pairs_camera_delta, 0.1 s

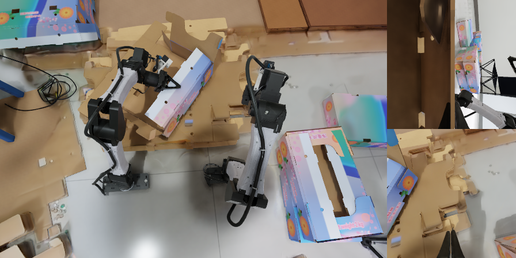R 220 -133 781, 12 -38 92, 98 20 -4, 0. L -69 -181 928, 92 19 33, 36 -11 -93, 3. Camera 1017, 3 -36 -93

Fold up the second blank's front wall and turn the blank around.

R: position x=+0 y=+0 z=+0 rotation rx=-0.1 ry=+0.0 rz=+0.1 | L: position x=+3 y=-15 z=-29 rotation rx=+2.4 ry=-2.1 rz=-1.1 grip=-3
